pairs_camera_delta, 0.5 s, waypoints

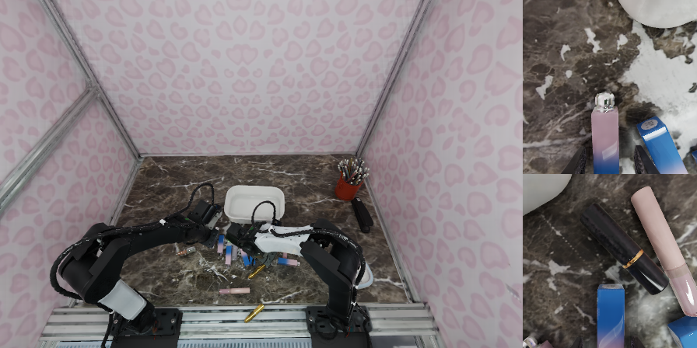R 14 294 876, 18 39 90, 83 44 -35, 37. L -197 247 912, 14 37 92, 91 32 -27, 39. Camera 885, 1 -64 -77

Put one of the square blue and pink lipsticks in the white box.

R: position x=+5 y=+2 z=+5 rotation rx=-0.2 ry=+0.6 rz=-0.5 grip=+1 | L: position x=-4 y=+6 z=+3 rotation rx=-0.2 ry=-0.9 rz=-0.8 grip=-2
